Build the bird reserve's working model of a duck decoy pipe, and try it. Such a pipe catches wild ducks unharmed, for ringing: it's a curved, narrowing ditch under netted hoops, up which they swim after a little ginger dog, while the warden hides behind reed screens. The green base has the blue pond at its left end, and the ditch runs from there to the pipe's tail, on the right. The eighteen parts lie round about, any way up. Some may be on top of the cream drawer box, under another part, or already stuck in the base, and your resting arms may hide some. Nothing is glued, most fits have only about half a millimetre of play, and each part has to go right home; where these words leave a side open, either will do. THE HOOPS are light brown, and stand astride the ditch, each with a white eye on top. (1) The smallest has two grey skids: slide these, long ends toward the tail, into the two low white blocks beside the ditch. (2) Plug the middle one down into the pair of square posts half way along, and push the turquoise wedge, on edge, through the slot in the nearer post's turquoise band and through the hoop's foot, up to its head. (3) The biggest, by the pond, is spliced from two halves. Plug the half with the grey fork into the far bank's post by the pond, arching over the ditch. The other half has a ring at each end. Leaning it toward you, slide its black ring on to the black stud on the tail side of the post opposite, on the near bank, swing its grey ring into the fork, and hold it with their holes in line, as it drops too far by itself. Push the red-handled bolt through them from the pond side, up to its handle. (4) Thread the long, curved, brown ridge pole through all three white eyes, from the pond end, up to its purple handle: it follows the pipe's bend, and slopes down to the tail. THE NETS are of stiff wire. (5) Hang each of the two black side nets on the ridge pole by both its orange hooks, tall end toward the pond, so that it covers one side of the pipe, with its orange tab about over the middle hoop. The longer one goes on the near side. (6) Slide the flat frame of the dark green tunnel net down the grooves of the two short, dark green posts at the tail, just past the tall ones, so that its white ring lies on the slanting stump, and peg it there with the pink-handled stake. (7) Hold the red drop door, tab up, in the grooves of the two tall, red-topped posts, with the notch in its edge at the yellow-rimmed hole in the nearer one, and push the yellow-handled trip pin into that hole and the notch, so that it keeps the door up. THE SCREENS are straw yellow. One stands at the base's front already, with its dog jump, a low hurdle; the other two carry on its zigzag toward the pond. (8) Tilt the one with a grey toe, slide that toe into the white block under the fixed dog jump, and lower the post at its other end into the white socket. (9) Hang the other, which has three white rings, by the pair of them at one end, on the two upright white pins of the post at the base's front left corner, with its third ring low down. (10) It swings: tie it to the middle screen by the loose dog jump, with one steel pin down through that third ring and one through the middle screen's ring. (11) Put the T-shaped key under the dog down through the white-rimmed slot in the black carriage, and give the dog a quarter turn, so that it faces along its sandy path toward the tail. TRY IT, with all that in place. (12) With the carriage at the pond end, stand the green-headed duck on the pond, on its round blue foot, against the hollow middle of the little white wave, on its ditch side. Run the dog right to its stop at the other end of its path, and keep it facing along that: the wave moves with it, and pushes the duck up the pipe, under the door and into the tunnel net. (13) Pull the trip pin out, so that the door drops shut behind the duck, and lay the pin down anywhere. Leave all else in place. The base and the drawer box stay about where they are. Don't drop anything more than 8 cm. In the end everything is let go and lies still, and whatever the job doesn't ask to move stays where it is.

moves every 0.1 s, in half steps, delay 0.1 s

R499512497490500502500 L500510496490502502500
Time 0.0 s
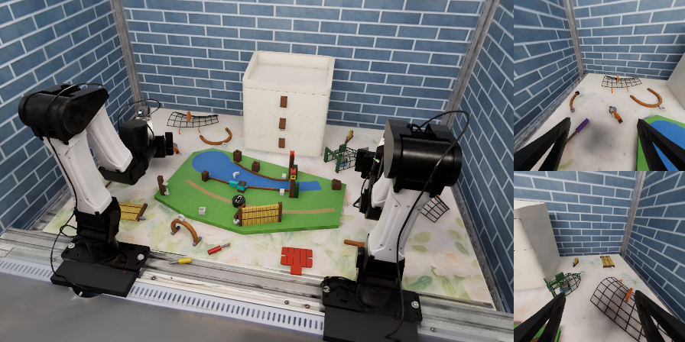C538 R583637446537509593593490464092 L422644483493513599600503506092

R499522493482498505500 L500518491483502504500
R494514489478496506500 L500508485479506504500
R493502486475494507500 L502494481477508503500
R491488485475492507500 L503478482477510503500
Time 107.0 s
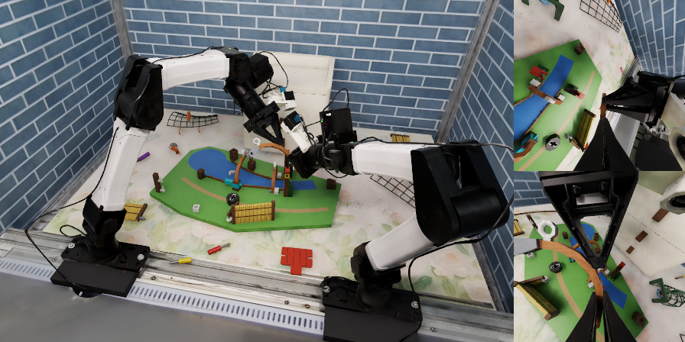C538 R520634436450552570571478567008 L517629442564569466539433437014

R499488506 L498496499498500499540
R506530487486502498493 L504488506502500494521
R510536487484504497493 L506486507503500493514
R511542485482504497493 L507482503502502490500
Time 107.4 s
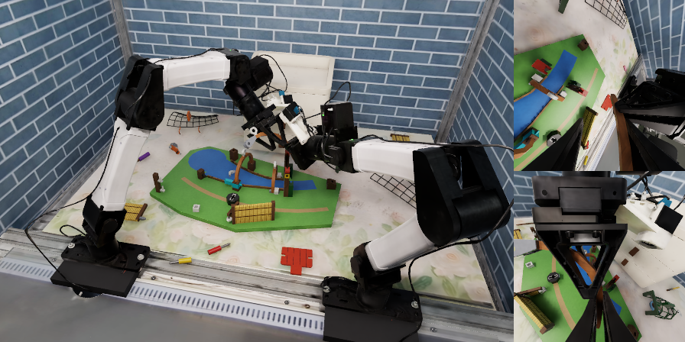C538 R518628438448543574571473566009 L516631442561571465542434438059

R510542487482504497493 L510480502502502490500
R510542487482504497493 L511480500502502490500
R510540487485504495493 L509480500502502490500
R510538487485504495493 L506480501502502490500
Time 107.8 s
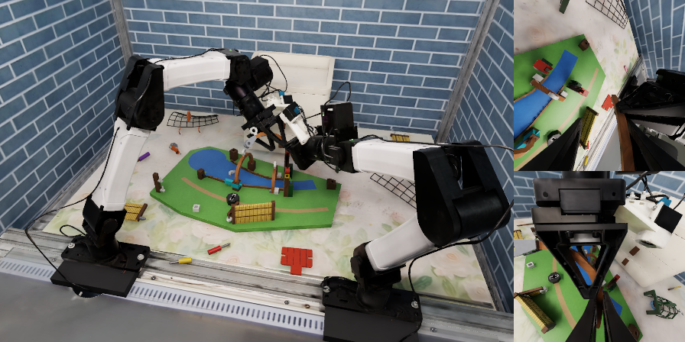C538 R518628438448544573571475566009 L516631442561571465542434438059

R509538489485502494493 L506480501501502492500
R509536489488502493493 L504482500501502492500
R508534491490502493493 L504482500501502494500
R508530492492500494493 L502484501501502494500
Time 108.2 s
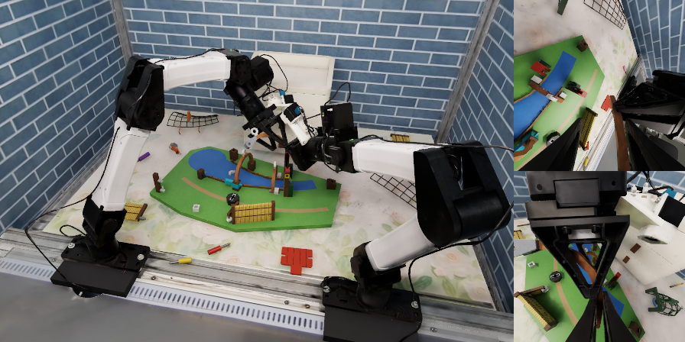C538 R519630438450547573573477564009 L517630441562570464540432438059

R500522491495496496493 L502486505
R491512492496492498493 L503488508504500495500
R486508492498492499493 L502490510506498496500
R485504494500492500493 L502492510
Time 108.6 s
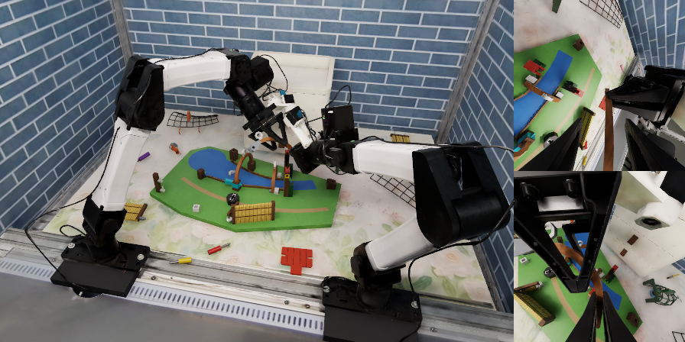C538 R521632438454550573574477563009 L517629440562569463539431439059

R487500494500492500493 L500494509
R489500495500494500493 L501494507
R491498496502494501493 L501494507
R493496497 L500494504
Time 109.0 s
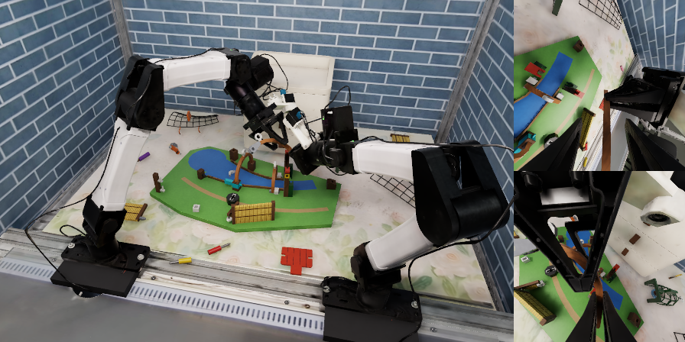C538 R521633437453550573574477564009 L517629441563568464538432438059

R496496498 L498496504
L497496501
L497496501
hold
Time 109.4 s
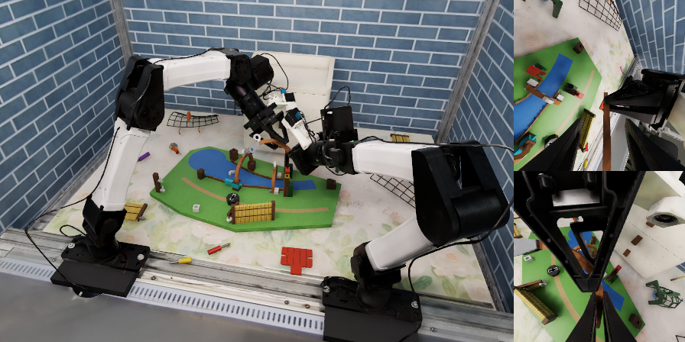C538 R520633437451550572572477565009 L517629441564568464538432437059

hold
hold
L498504499
L498504499
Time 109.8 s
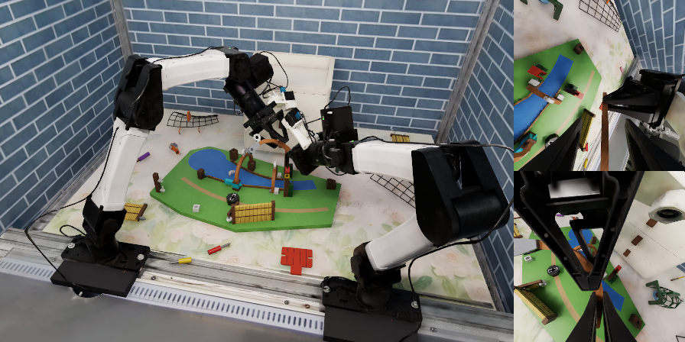C538 R520633437451550572572477565009 L517628441564569465538432437059

L487498510503498503500
L475494517507496505500
L467476527509492504500
L461460535513490506500
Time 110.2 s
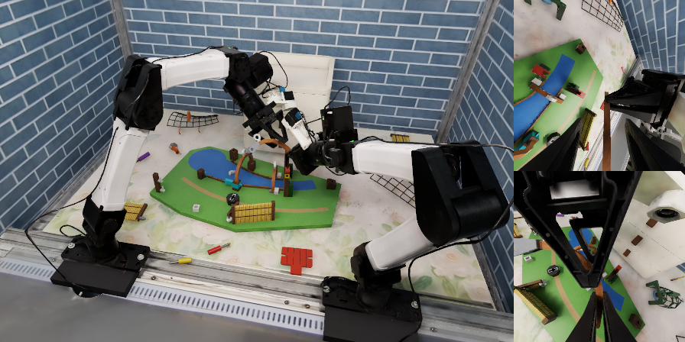C538 R520633437451550572572477565009 L516628442563570467540434436059

L458440541515488505500
L461426540518490503500
L467438527514492504500
R498488504507498499493 L463440525514492502500
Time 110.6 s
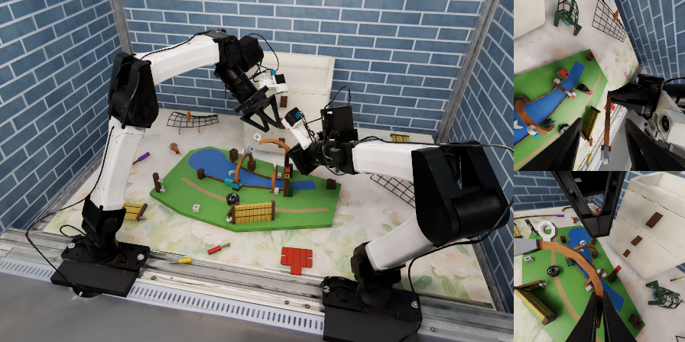C538 R520632437451549572572477565009 L511617450565573478545440434059

R499476508514498497493 L458442527514490502500
R497466512519496497493 L454436535519490502500
R497468512516496498493 L462446527515492500500
R495462511520496498493 L452454529516490503500
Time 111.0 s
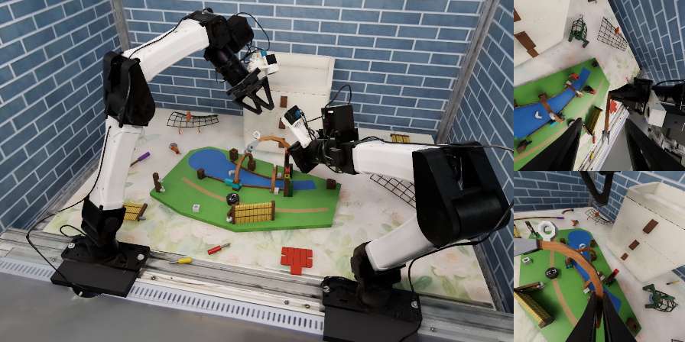C538 R520630438451546574571473565009 L507609454567573487548445432059

R495452511522496499493 L441466531515488505500
R494442513527496499493 L430464541517486505500
R495450511522498499493 L443470536515490505500
R496456509518498499493 L437480534515490506500
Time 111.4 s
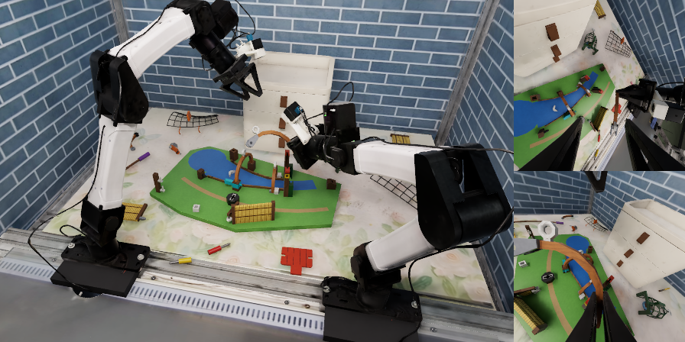C538 R519625439449539577570466563009 L497601461567574500554451431059

R496462509515498500493 L433494530514490508500
R499462508514500502493 L418500534515486511500
R499466508513500501493 L433504530511488509500
R499470506510500502493 L436512533512490512500
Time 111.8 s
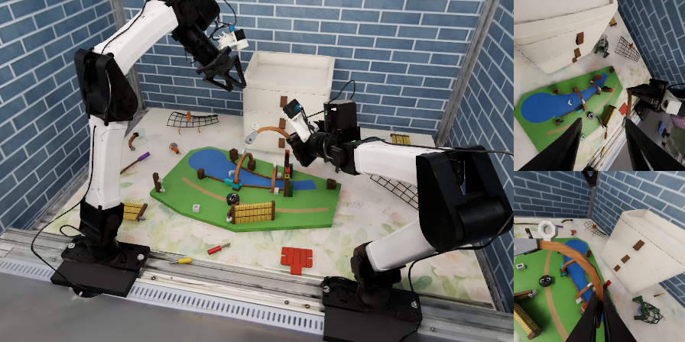C538 R519623439449535578569463562009 L486599465564576509561457433059

R499476506506500501493 L434524532512490514500
R499480506 L423536536511488516500
R499480506 L435528535510490513500
R499480506 L438526532512490514500
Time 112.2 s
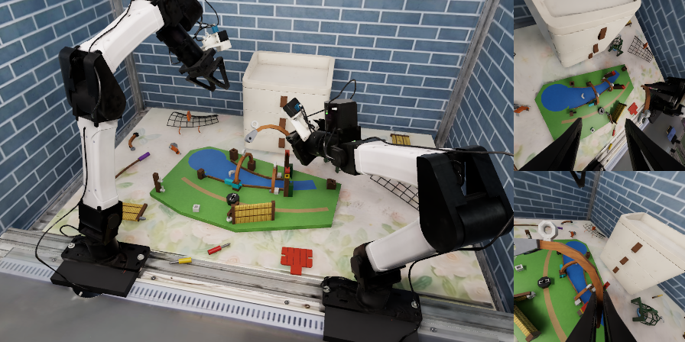C538 R519623440449535578569462562009 L475603468558580516568463437059

R499480506 L437532529513492516500
R500484504 L423544528509490519500
R501492503 L435536529509492515500
L437538525510492517500
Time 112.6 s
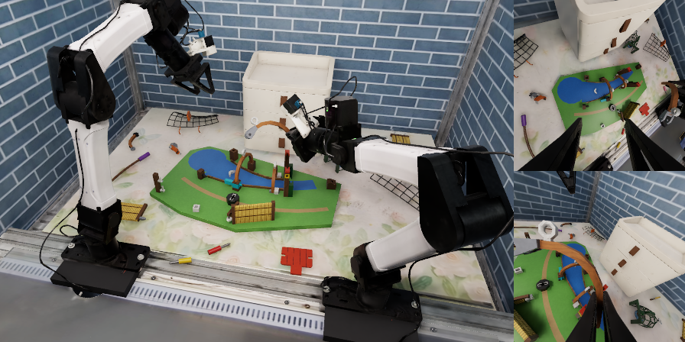C538 R519620440448533579569461561009 L464607471550584521575471440059

L436544518509494519500
L425552513508492523500
L436540516507492518500
L437540510505494518500
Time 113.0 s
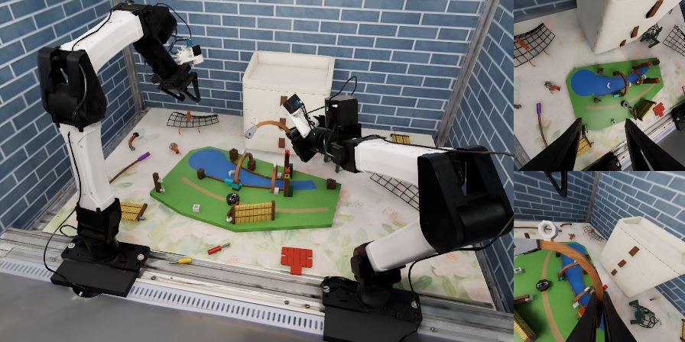C538 R519620440448533579569461561009 L453614472541588525580479444059

L436542501505494519500
L423550491501494522500
L437540494501496518500
L438534486501496518500
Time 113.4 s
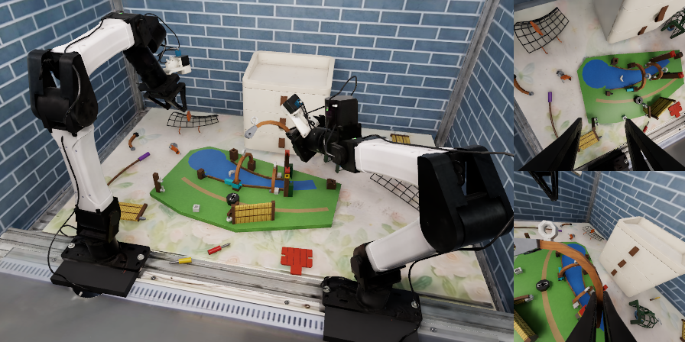C538 R519620440448533579569461561009 L443620469532591527584486447059

L436534477501496518500
L428538465498494521500
L438530471499496517500
L446524474498496514500
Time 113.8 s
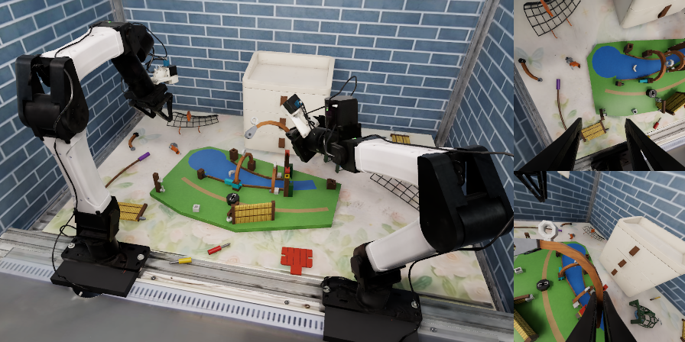C538 R519620440448533579569461561009 L434624464524593528587492451059

L451524477496496514500
L454524476496496514500
L459522478497496512500
L465518480496498509500
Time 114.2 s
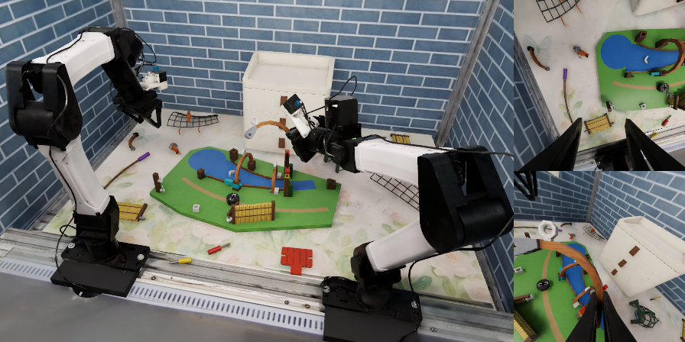C538 R519620440448533579569461561009 L427626460519594529588497453059

L471516485497498507500
L474516489495498507500
L477518488495498507500
L479516489495498507500
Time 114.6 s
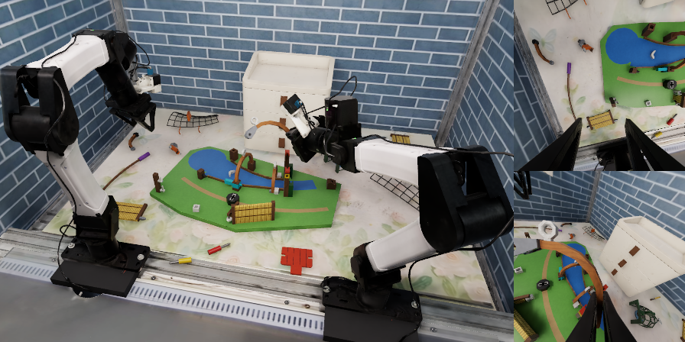C538 R519620440448533579569461561008 L424627458516594530589499455059

L479516489495498507500
L479514489496498505500
L483514493496498505500
L489514495494498504500
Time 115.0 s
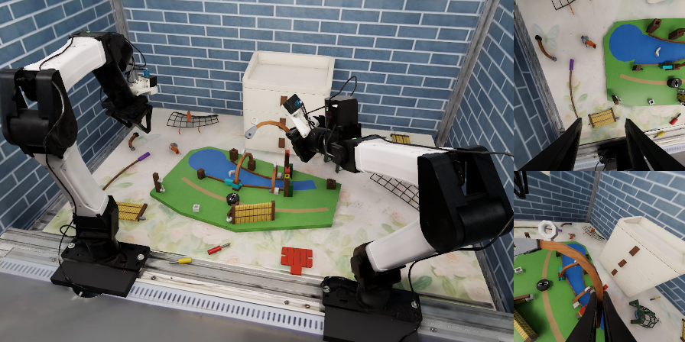C538 R519620440448533579569461561008 L421627457514594530590500457059

L493512497495500502500
L494514498495500502500
L494514498495500502500
L494514498495500502500
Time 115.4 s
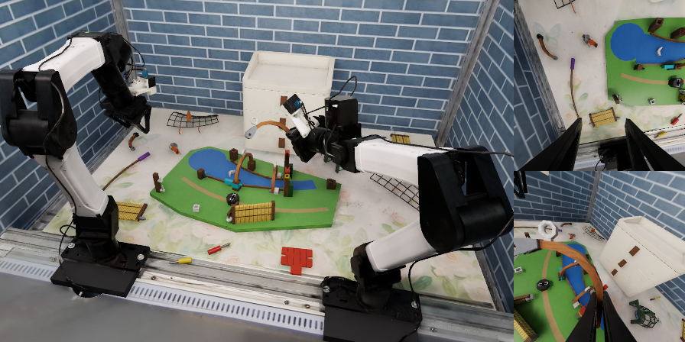C538 R519620440448533579569461561008 L421627457514594530590501457059

L496510500
L496508500
L497508501
L499506502
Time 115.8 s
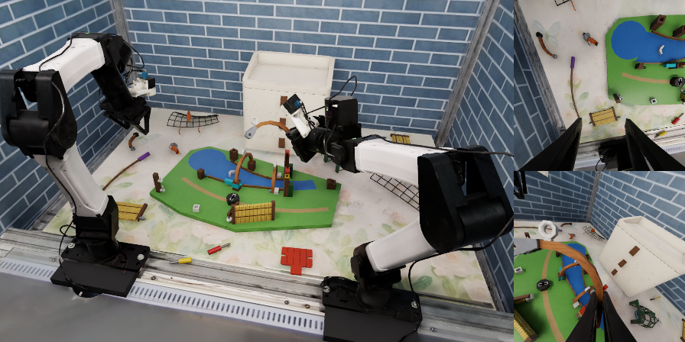C538 R519620440448533579569461561008 L420628456513595529590501457059

L500506500
hold
hold
hold
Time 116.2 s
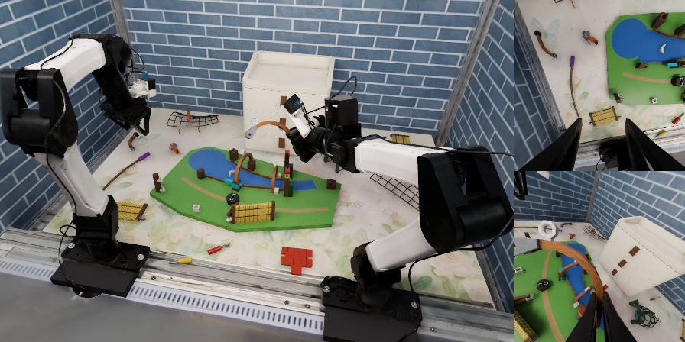C538 R519620440448533579569461561008 L420628456513595528590501457059

hold
L520494504501504494466
L541490511498506488466
L566478518499510482482
L587462525500512476500
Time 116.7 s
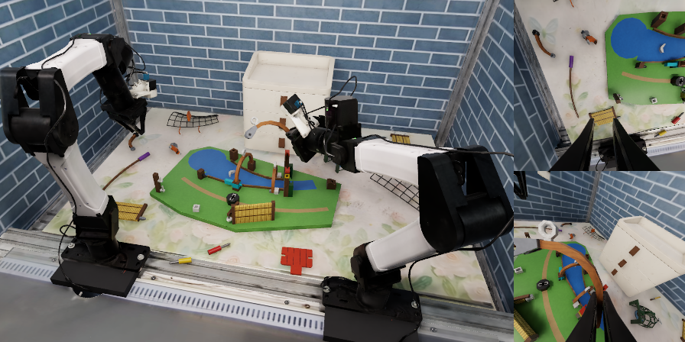C538 R519620440448533579569461561008 L423629457515595526589499455026

L590452524502512475500
L592450520501512472500
L594454515499512473500
L599454512499514473500
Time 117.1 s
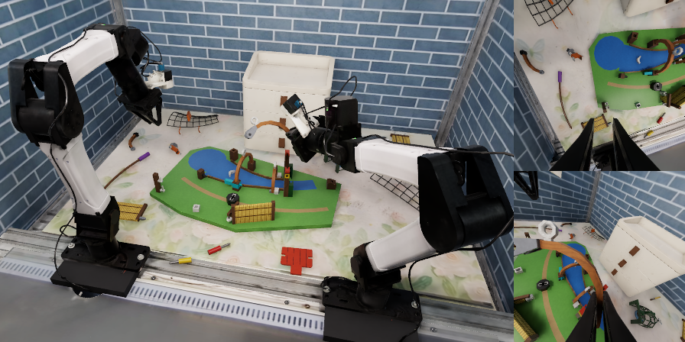C538 R519620440448533579569461561008 L435623461526593526585491448026

L577462507499510478500
L580462502497510477500
L583462499495510476500
L600458500494514473500
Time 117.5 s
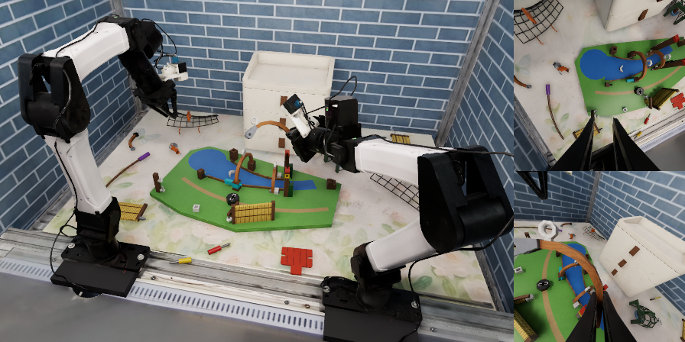C538 R519620440448533579569461561008 L445620463534591523581485443026

L582466496495512476500
L582466492495512476500
L584466488492512477500
L601460489493514475500
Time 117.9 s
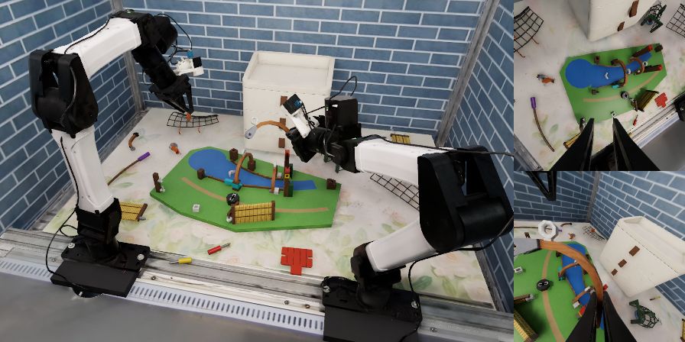C538 R519620440448533579569461561008 L458616463543588518575476438026

L584466488494512478500
L580468480492512477500
L584466477491514476500
L599460478491516474500
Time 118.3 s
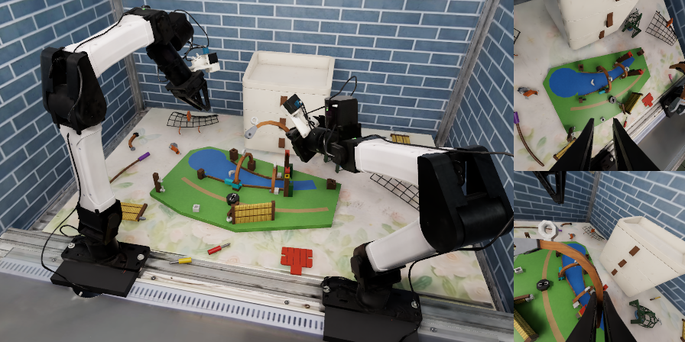C538 R519620440448533579569461561008 L468613461550586513569470434026

L583466479492514479500
L580470471489514480500
L582468468487514479500
L593466462488518477500
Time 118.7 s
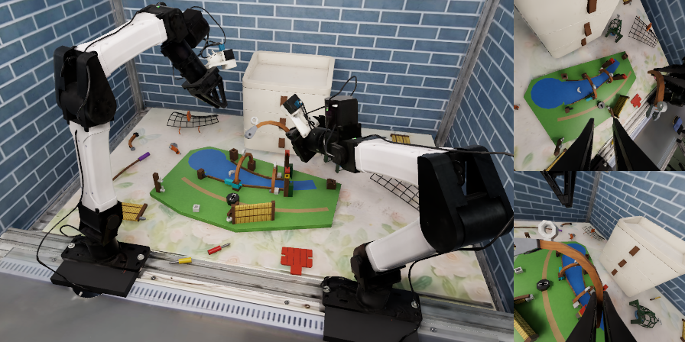C538 R519620440448533579569461561008 L481610458557582506561462430026

L578470466489514480500
L576474461489514480500
L579472463487514479500
L581470465490514478500
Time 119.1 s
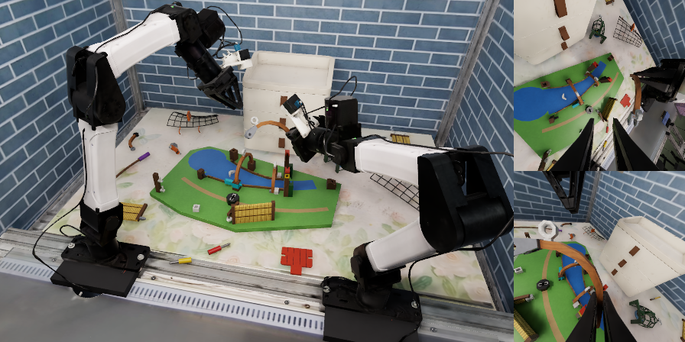C538 R519620440448533579569461561008 L491608453562578497553455428026

L583476464492516479500
L573482468493512482500
L564482473495510482500
L559480480496508483500
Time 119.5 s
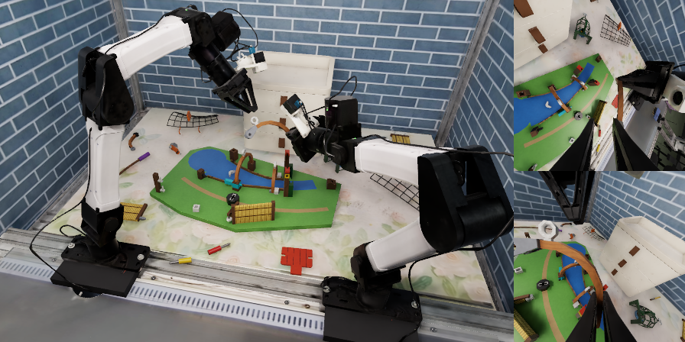C538 R519620440448533579569461561008 L501609448565575490547450427026

L553478484498508484500
L542478490500506485500
L534482491499506487500
L529486489498504488500
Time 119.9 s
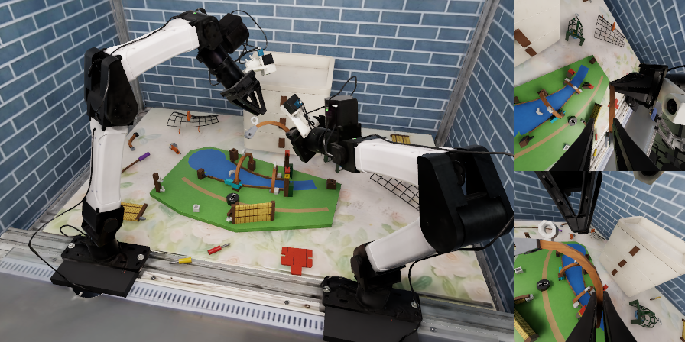C538 R519620440448533579569461561008 L505608446567574489544449426026

L531492485498506490500
L531496483497506492500
L530502480494506493500
L527502483494504493500
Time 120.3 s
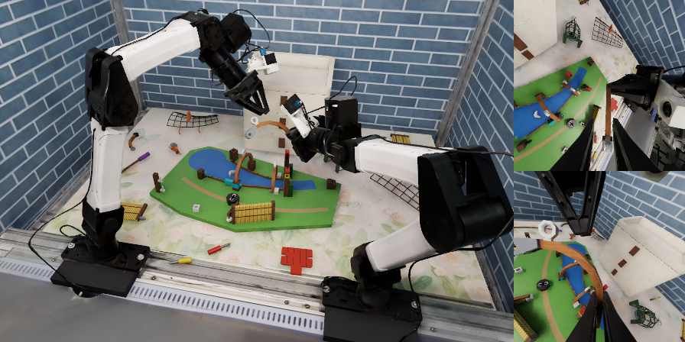C538 R519620440448533579569461561008 L507608445567573488542449425026

L523502488494504493500
L519498491496504494500
L518494493496504494500
L517494492496504494500
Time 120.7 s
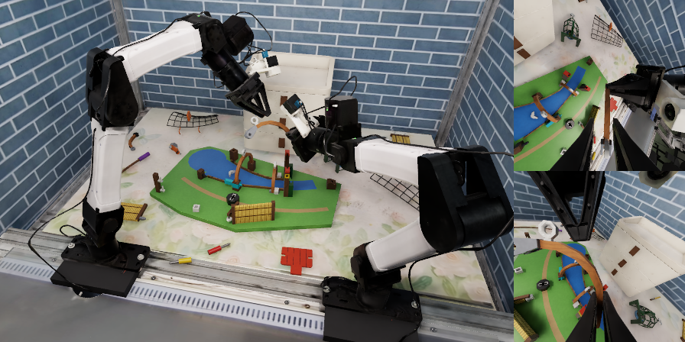C538 R519620440448533579569461561008 L507609445567573487543448426026

L517494490497504492500
L515490491499504493500
L511490494499502493500
L505494498
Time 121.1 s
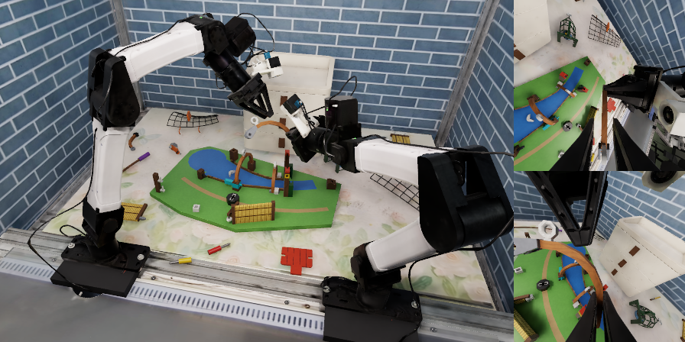C538 R519620440448533579569461561008 L509609443568571485540446426026

L502496501
hold
hold
hold
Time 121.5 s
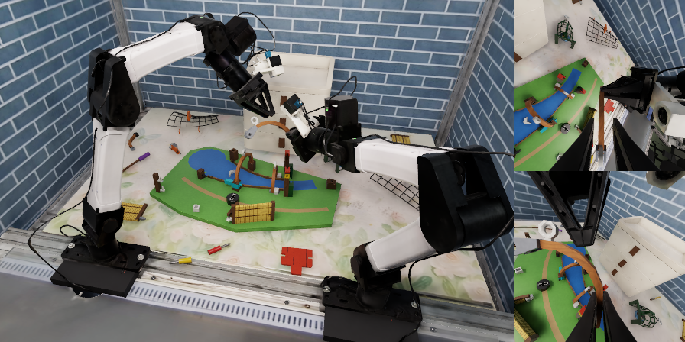C538 R519620440448533579569461561008 L510608444569570485539445426026

hold
L510508502503498499500
L523516503502498494500
L521514502
L522512501504498495500
L522506501505498493500
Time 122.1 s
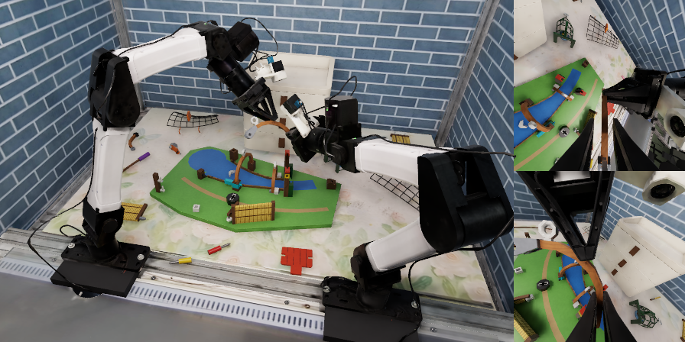C538 R519620440448533579569461561008 L513612444570570485540444427026

L520508498504498495500
L515506496
L511502496
L509504495
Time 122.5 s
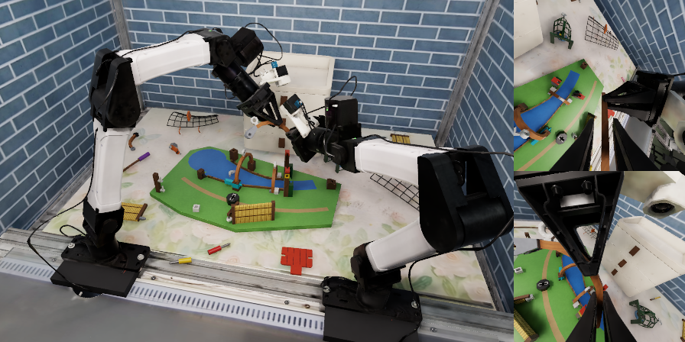C538 R519620440448533579569461561008 L515615443571569484539444427026

L505504493504500500500
L505500493
L503492499
L500492500
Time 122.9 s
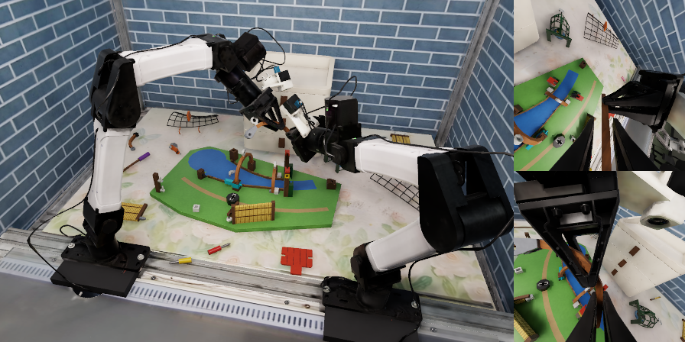C538 R519620440448533579569461561008 L516617442571569484539443427026

L497492501
L497492501
L497492501
L496492500
L496492500
L496492500
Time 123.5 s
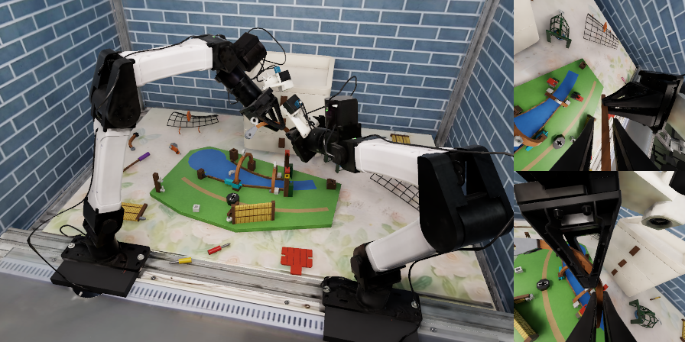C538 R519620440448533579569461561008 L517617442571569484539444427026

L497492501
L497494501
hold
hold
